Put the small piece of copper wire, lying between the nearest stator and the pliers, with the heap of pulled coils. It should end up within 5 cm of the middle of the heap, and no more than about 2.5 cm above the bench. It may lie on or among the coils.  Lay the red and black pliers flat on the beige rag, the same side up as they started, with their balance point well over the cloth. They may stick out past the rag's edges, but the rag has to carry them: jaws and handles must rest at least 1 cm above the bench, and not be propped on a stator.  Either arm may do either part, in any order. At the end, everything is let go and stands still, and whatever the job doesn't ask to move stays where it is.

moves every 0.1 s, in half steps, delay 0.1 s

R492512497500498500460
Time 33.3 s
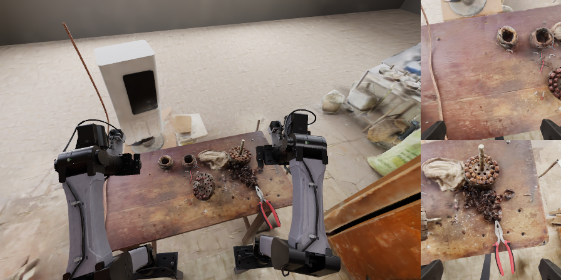C550 R554637344496588548600502505092 L425636335496587548600500509092

R487524493498498500460
R475548485496496500463
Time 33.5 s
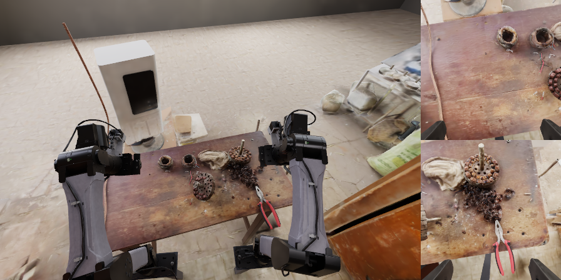C550 R554638344495588547600503505064 L425636335496587548600500509092

R464554480500494498483
R462550480504494496492
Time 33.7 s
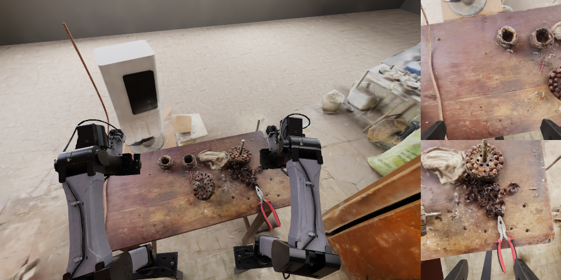C550 R551644343493590543600504508041 L425636335496587548600500509092

R465548484507498495500
R469552489507500495500
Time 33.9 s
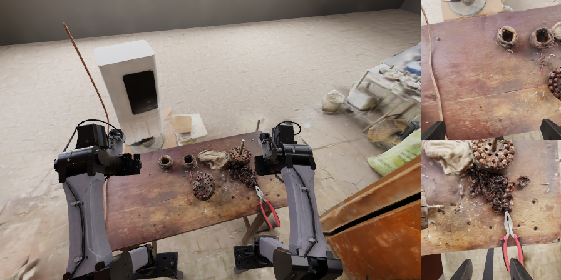C550 R547649340492591540599504511037 L425636335496587548600500509092

R467558490505500494500
R482536496506502497500
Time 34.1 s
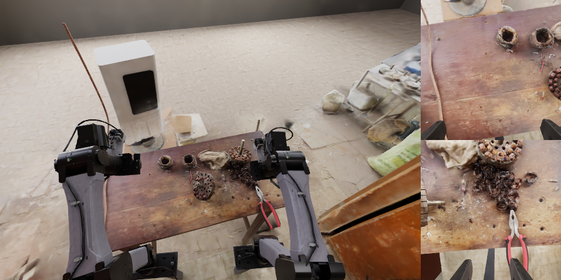C550 R543655338491592539599504514037 L425636335496587548600500509092

R482534498508502497500
R478542498508502497500
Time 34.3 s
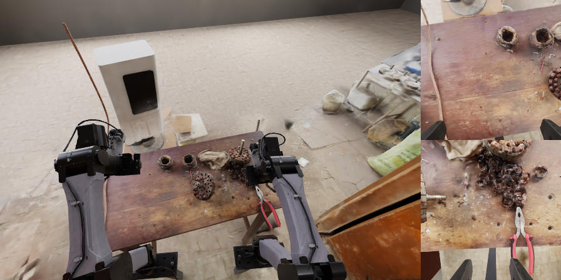C550 R541660337491592538599504515037 L425636335496587548600500509092

R467560486505498494500
R479540494504502496500
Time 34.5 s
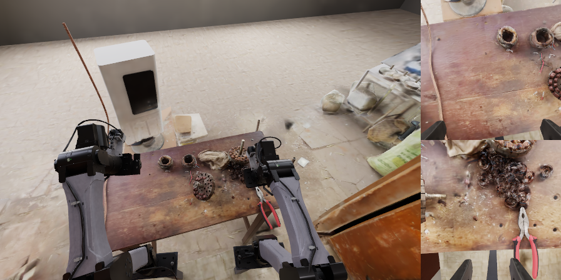C550 R538665335491593537598503517037 L425636335496587548600500509092

R482538498506502497500
R480542502506502497500
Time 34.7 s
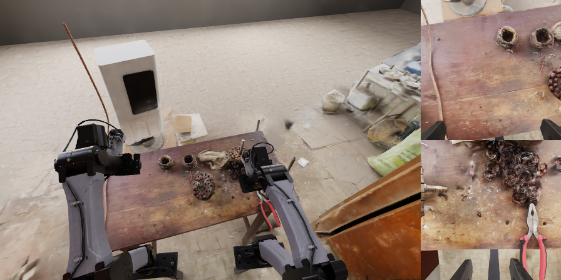C550 R536670333490593535598503519037 L425636335496587548600500509092

R471562493503498494500
R480542498504500496500
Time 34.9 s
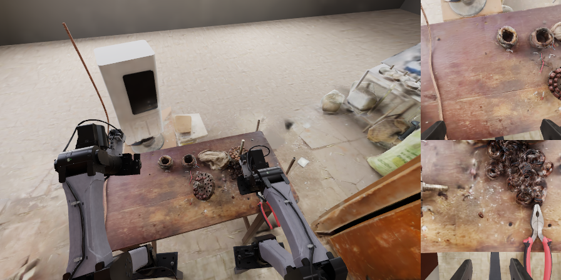C550 R534674332490594534598503521037 L425636335496587548600500509092

R481542504506502497500
R483546510508504497500
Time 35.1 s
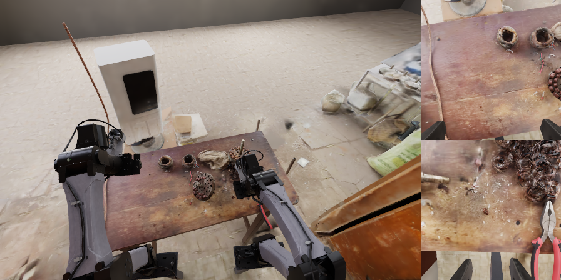C550 R531679331490594532597503523037 L425636335496587548600500509092

R479556504506502497500
R485546506506504497500
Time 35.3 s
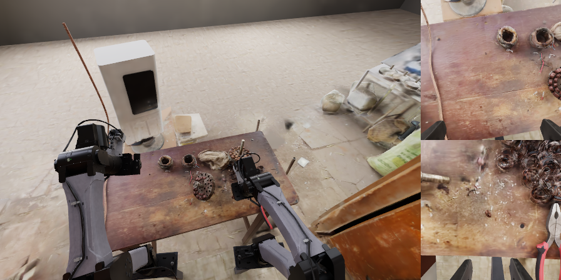C550 R529684330490594532597502524037 L425636335496587548600500509092

R492536517506504497500
R498532522506504497500
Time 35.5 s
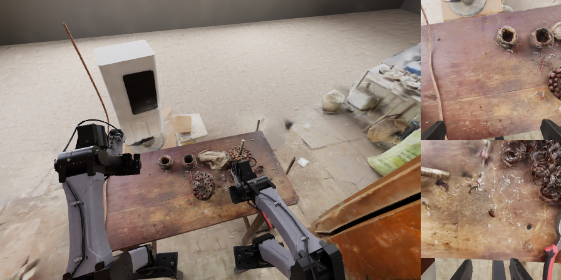C550 R528688330490594531597502525037 L425636335496587548600500509092

R500532520
R500528516504502496500
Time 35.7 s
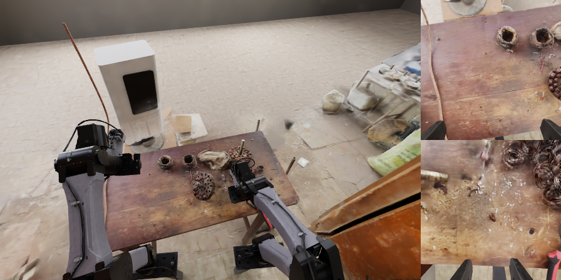C550 R527691331490594532597502525037 L425636335496587548600500509092

R502522514
R503518512
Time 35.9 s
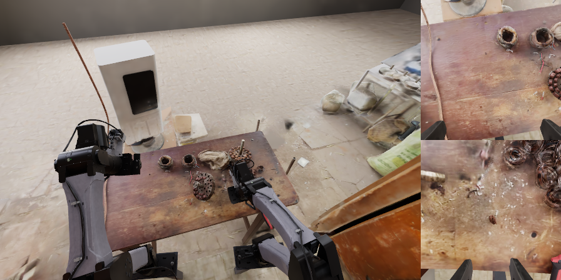C550 R527693332490594532597502525037 L425636335496587548600500509092

R503518510502500496500
R503520510
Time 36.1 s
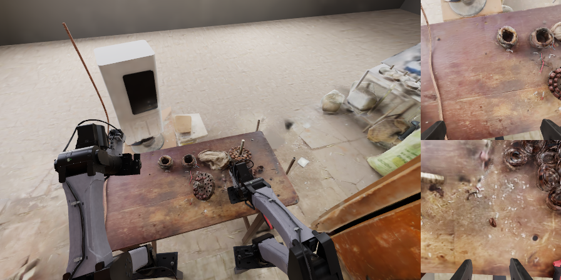C550 R527694332490594532597502525037 L425636335496587548600500509092

R503520510
R505516507
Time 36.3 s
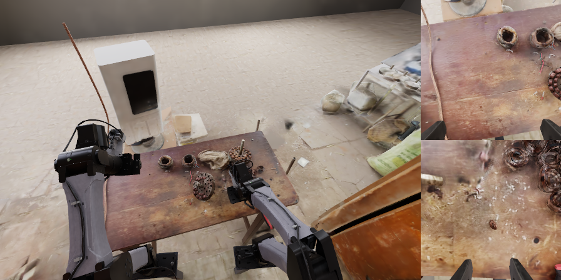C550 R527695333490594532597502525037 L425636335496587548600500509092

R506510505
R506506505
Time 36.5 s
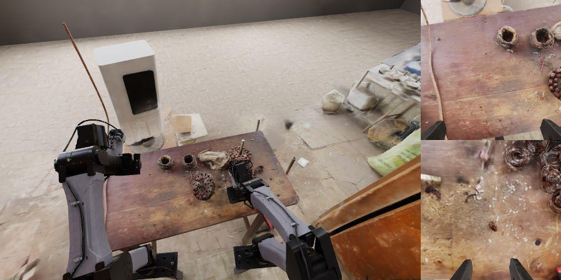C550 R527696333490594532597502525037 L425636335496587548600500509092

R506504503
R506504501
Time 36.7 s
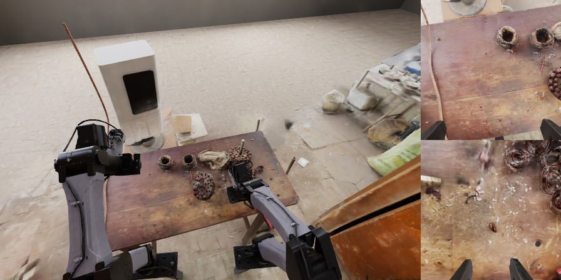C550 R526696333490594532597502525037 L425636335496587548600500509092

R506504501
R506504501
R506504501
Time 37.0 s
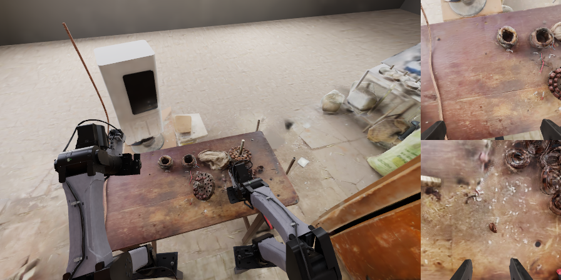C550 R527696333490594533597502525037 L425636335496587548600500509092

R504502500
hold
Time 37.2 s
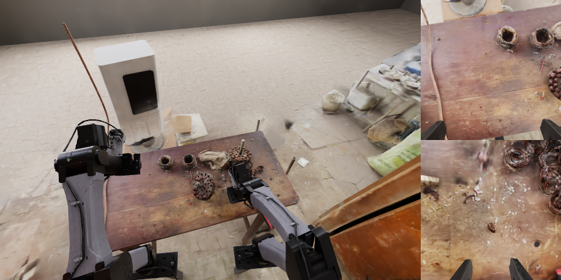C550 R527697333491594533597501525037 L425636335496587548600500509092

hold
hold
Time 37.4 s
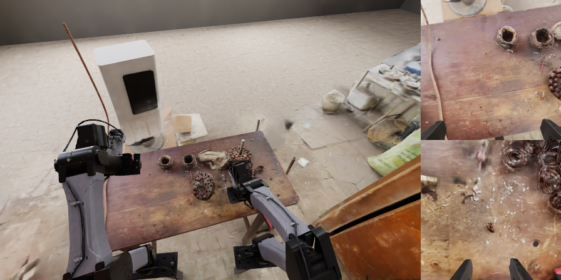C550 R527697333491594533597501525037 L425636335496587548600500509092

hold
hold
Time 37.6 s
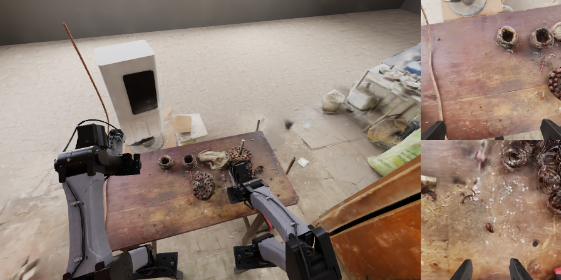C550 R527697333491594533597500524037 L425636335496587548600500509092

R498510504
R497520508
R495540513
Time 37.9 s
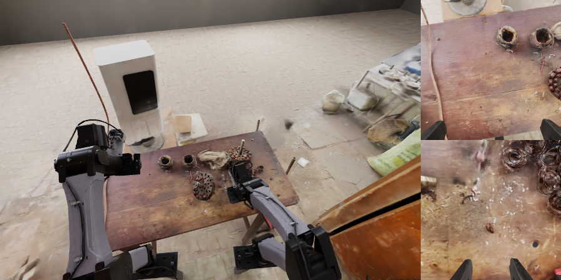C550 R527698334492594533597500524037 L425636335496587548600500509092

R492548517
R490546521
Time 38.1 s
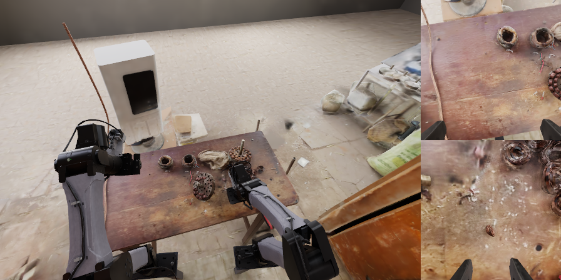C550 R527702334492595531597500524037 L425636335496587548600500509092

R492528521
R492518521508500503500
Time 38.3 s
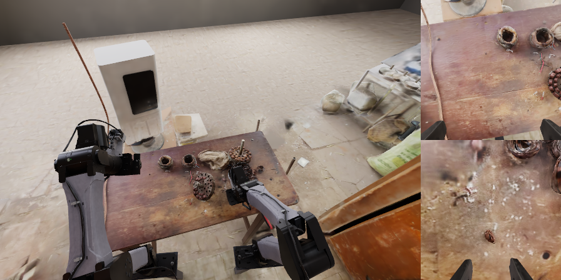C550 R527706334493595530597500524037 L425636335496587548600500509092

R492516519506500503500
R494520515
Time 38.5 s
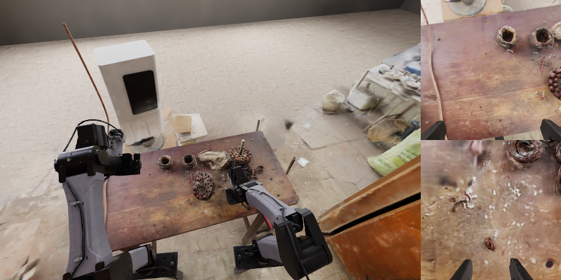C550 R526707336492595531597500524037 L425636335496587548600500509092

R495520512
R495516510
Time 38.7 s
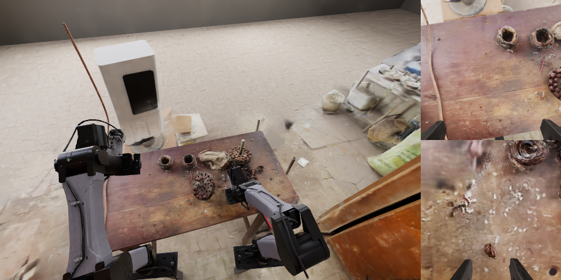C550 R526709336492595531597500524037 L425636335496587548600500509092

R495512508
R497512508
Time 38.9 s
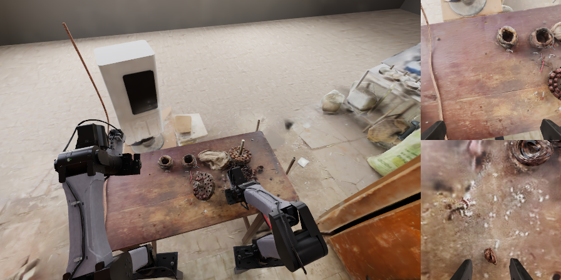C550 R526711337492595531597500524037 L425636335496587548600500509092

R497514506
R498512504
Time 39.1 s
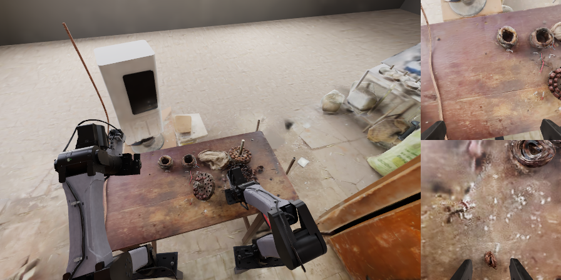C550 R526712337492594532597500524037 L425636335496587548600500509092

R498508502
R498502502
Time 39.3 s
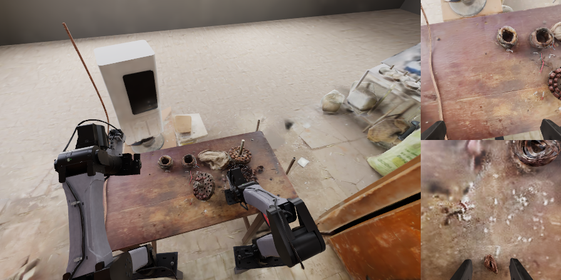C550 R526713338492595532597500524037 L425636335496587548600500509092

hold
hold
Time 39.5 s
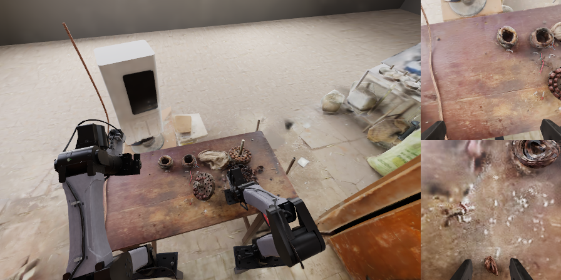C550 R526713338492594532597500524037 L425636335496587548600500509092

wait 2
R500502500500498500495
R500502500500498500495
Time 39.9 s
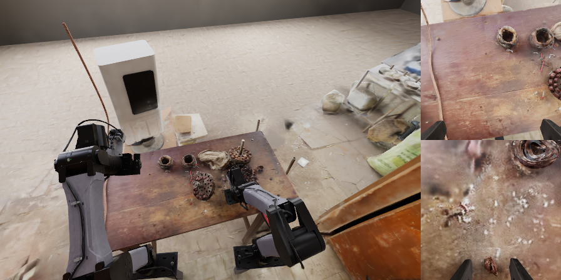C550 R526713338492594532597500524036 L425636335496587548600500509092

R500500500500500500494
R498500500500500500494
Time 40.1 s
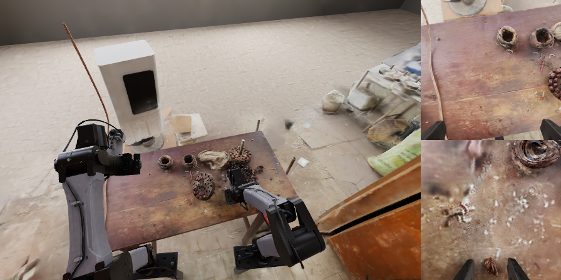C550 R526713338492594532597500525032 L425636335496587548600500509092

R500500500500500500494
R500500500500500500494
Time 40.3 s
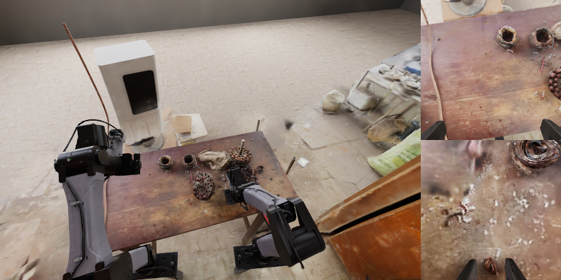C550 R526713338492594532597500525028 L425636335496587548600500509092

R500500500500500500494
R500500500500500500494
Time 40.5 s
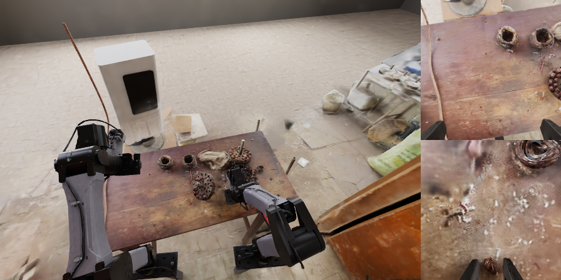C550 R526713338492594532597500525023 L425636335496587548600500509092

R500500500500500500494
R500500500500500500494
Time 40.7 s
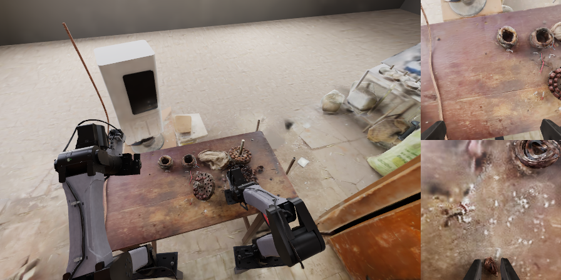C550 R526713338492594532597500525019 L425636335496587548600500509092

R500500500500500500494
R500500500500500500494
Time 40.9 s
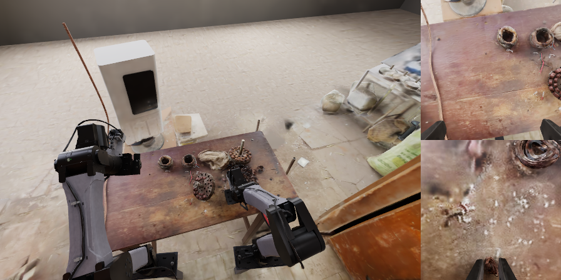C550 R526713338492594532597500525016 L425636335496587548600500509092

R500500500500500500495
R500500500500500500495
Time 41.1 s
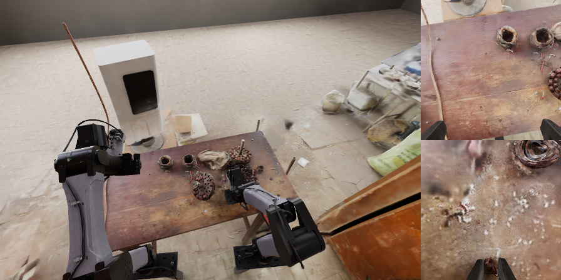C550 R526713338492594532597500525016 L425636335496587548600500509092

R502486498500500500507
R504470498
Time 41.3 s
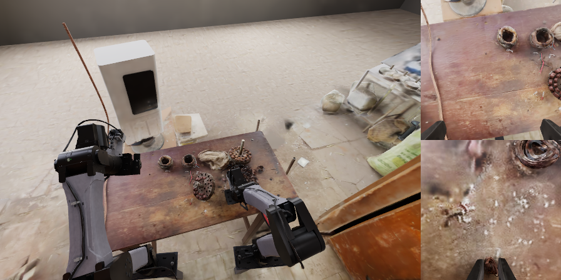C550 R526713338492594532597500525016 L425636335496587548600500509092

R516446522
R525420545
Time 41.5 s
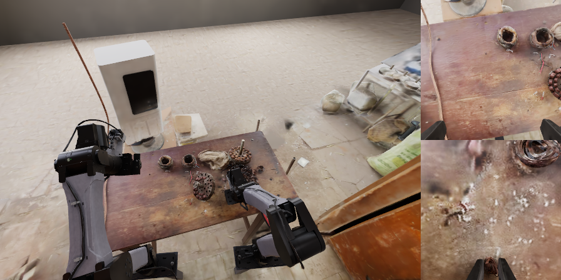C550 R526713337492595532597500525016 L425636335496587548600500509092

R530426576
R530450580
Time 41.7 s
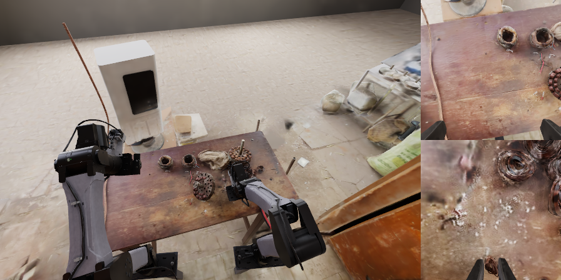C550 R529707343493594534597499523016 L425636335496587548600500509092

R527482569494494503500
R514496540490492503500
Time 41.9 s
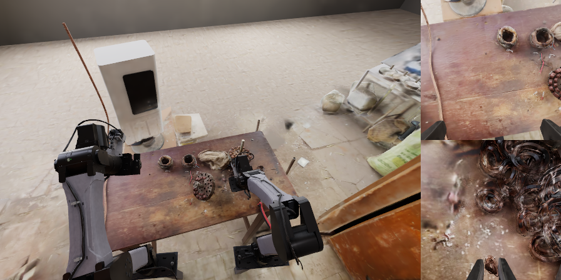C550 R532703350495593536598497522016 L425636335496587548600500509092

R509492545493492505500
R509486551497492508500
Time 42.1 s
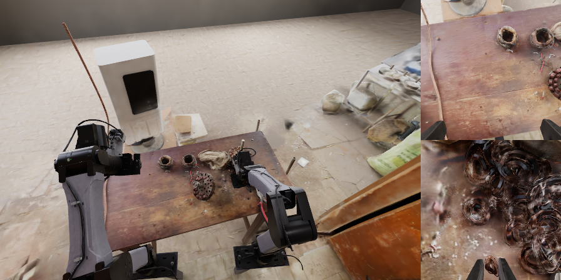C550 R534704354495594534597497523016 L425636335496587548600500509092

R512488558497496508500
R509488547497496508500
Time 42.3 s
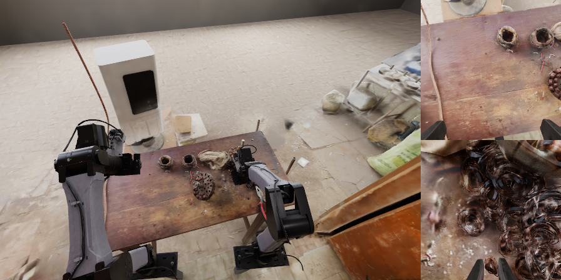C550 R535704359495594533597497523016 L425636335496587548600500509092

R502494534497496506500
R499502526497496506500
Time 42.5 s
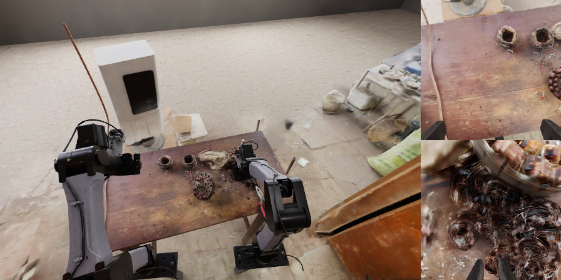C550 R537704362495594534597497524016 L425636335496587548600500509092

R500506520497496508500
R500504522499498508500
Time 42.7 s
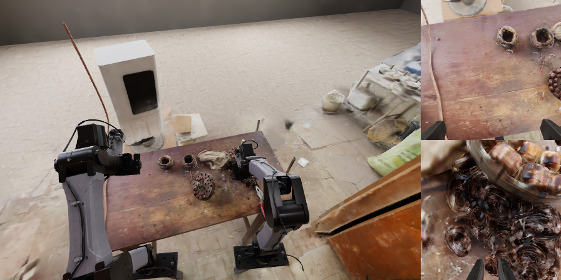C550 R537706363495595532597497524016 L425636335496587548600500509092

R499498526501498508500
R495496528505498509500
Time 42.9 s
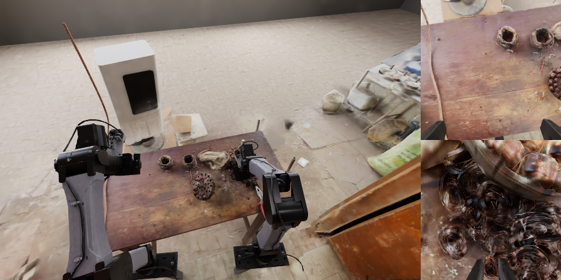C550 R538708363495595530597497525016 L425636335496587548600500509092

R493496525505498509500
R493500523505498509500
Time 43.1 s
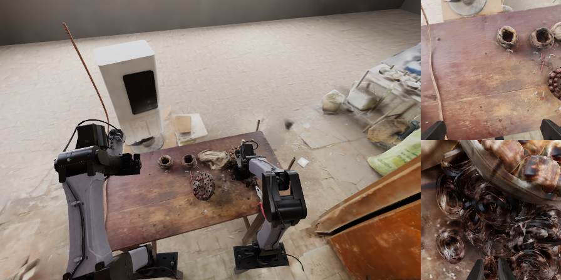C550 R538708364495595530597498525016 L425636335496587548600500509092

R494498519505498507500
R494496517505500507500
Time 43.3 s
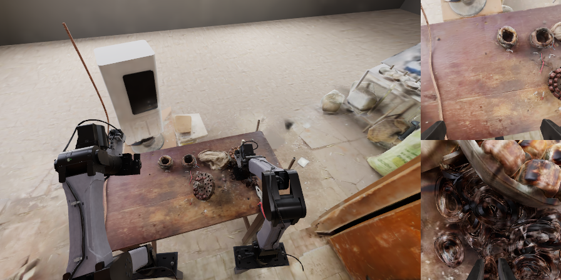C550 R538709365495595530597498525016 L425636335496587548600500509092

R494492515505500507500
R495492512503500508500
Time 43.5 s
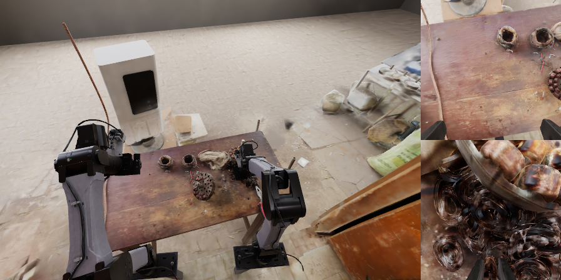C550 R538709365494595531597497525016 L425636335496587548600500509092

R495494510501500508500
R495494508501500506500
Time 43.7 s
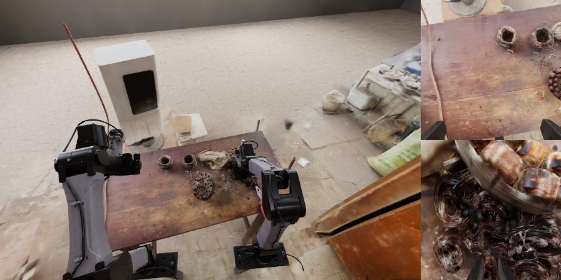C550 R538709366494595531597498525016 L425636335496587548600500509092

R495494508501500506500
R495494508
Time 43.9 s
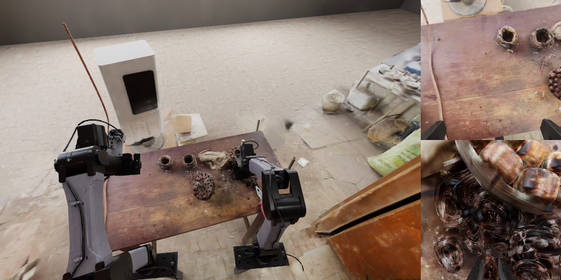C550 R538709366493595531597499525016 L425636335496587548600500509092

R497494508
R499494508
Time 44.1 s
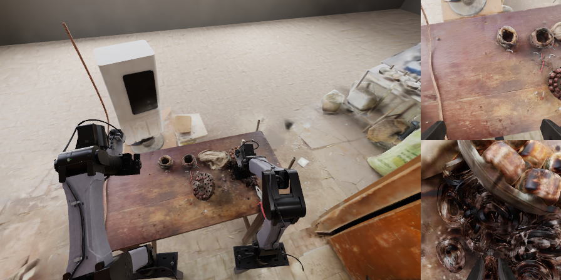C550 R537709366492595531597500525016 L425636335496587548600500509092

R499496506
hold
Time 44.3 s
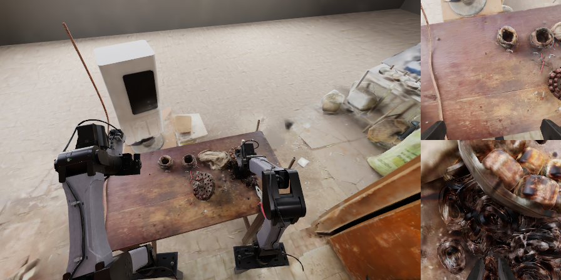C550 R537709366491594532597500525016 L425636335496587548600500509092

hold
hold
